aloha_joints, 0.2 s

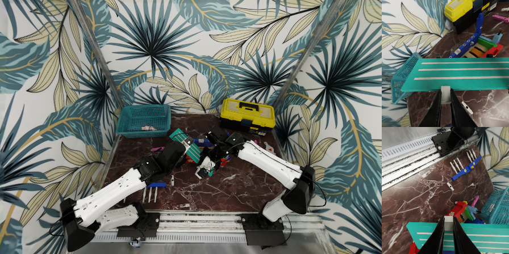R joints 46 92 85 -61 -27 -98, 199 13 216, -10 56 -82, 53 73 44, 17. L joints -50 62 59 -36 -27 11, 263 108 264, 78 -24 -57, -54 -73 -43, 15. Camera -114 68 893, 63 -1 -78, 0 -100 2
[-0.880, 1.078, 1.029, -0.635, -0.474, 0.195, 0.17, 0.805, 1.605, 1.490, -1.059, -0.466, -1.708, 0.18]

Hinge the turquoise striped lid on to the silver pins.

[-0.878, 1.076, 1.032, -0.640, -0.474, 0.195, 0.00, 0.808, 1.610, 1.495, -1.065, -0.459, -1.707, 0.33]
